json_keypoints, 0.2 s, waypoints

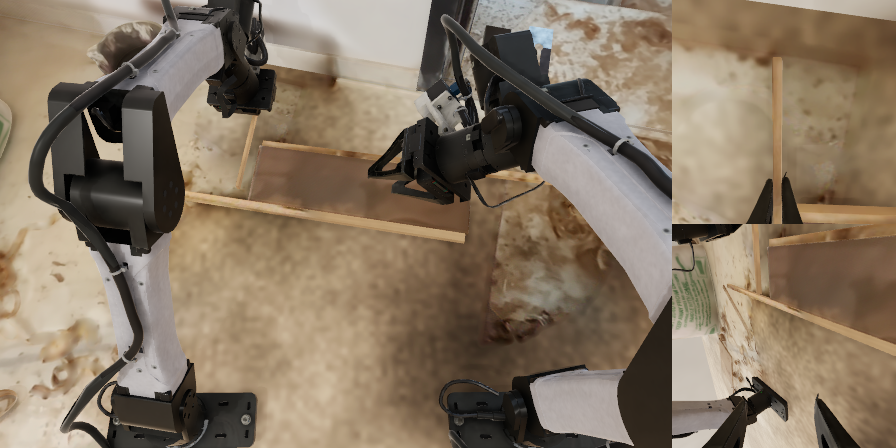R 284 -54 159, 10 74 -66, -9 -66 -75, 45. L 495 160 33, 26 -4 -96, -14 -99 1, 5. Camera -9 -11 704, 39 4 -92, 0 -100 -5
{"right": {"points": [272.7, -142.8, 238.5, 287.1, -32.4, 183.1, 281.4, -75.4, 134.3]}, "left": {"points": [463.0, 164.9, 148.1, 492.9, 147.5, 32.6, 496.4, 172.2, 32.4]}}

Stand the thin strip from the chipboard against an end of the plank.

{"right": {"points": [272.8, -142.9, 238.4, 287.2, -32.4, 183.2, 281.4, -75.7, 134.1]}, "left": {"points": [462.7, 164.8, 144.4, 492.8, 149.9, 28.8, 495.6, 169.7, 28.7]}}
